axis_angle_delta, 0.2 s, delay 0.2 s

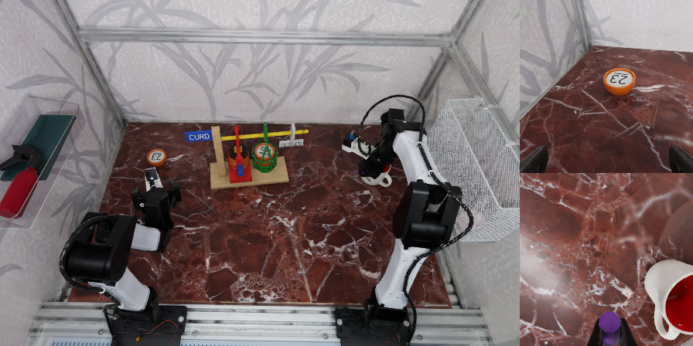R 422 -318 137, 18 17 -97, 76 -65 2, 14. L 380 348 96, 87 39 -30, 37 -92 -11, 96. Camera -146 6 945, 57 0 -82, 2 -100 1

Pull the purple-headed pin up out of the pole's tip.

right position: -4.0 -4.1 -6.1; rotation: -0.65 0.76 -0.06 16.7; gripper: 0.0
